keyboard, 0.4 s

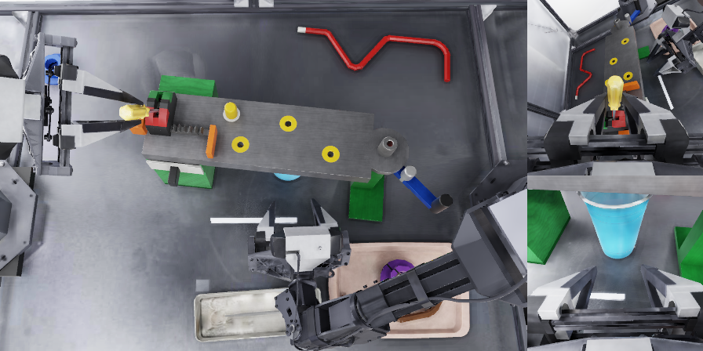R 44 737 167, -6 42 90, 100 1 6, 57. L -160 508 231, 88 46 12, -10 43 -90, 17. Camera 794, -1 96 29, 100 1 0

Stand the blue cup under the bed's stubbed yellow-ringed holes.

L> f9 w4 x17
